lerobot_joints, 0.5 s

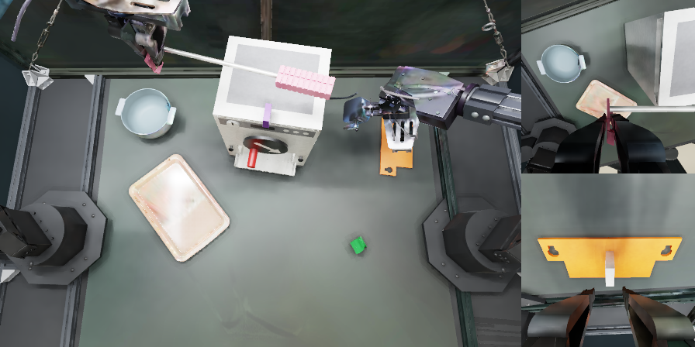R joints -44 4 28 -20 78 -28, 235 -313 65, -5 -43 -90, 99 -11 0, 29. L joints 44 11 -31 -6 114 -30, 258 168 313, -16 -3 -99, -28 -96 8, 2. Camera -5 0 703, 22 2 -98, 1 -100 -1
{"right_j1.pos": -44.0, "right_j2.pos": 3.9, "right_j3.pos": 27.6, "right_j4.pos": -19.8, "right_j5.pos": 78.0, "right_j6.pos": -27.7, "right_grip.pos": 53, "left_j1.pos": 44.3, "left_j2.pos": 11.3, "left_j3.pos": -31.5, "left_j4.pos": -6.1, "left_j5.pos": 114.1, "left_j6.pos": -30.1, "left_grip.pos": 4}

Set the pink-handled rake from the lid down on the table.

{"right_j1.pos": -43.7, "right_j2.pos": 3.6, "right_j3.pos": 27.4, "right_j4.pos": -19.7, "right_j5.pos": 78.0, "right_j6.pos": -28.0, "right_grip.pos": 54, "left_j1.pos": 35.7, "left_j2.pos": 0.2, "left_j3.pos": -17.5, "left_j4.pos": -1.0, "left_j5.pos": 105.8, "left_j6.pos": -9.5, "left_grip.pos": 0}
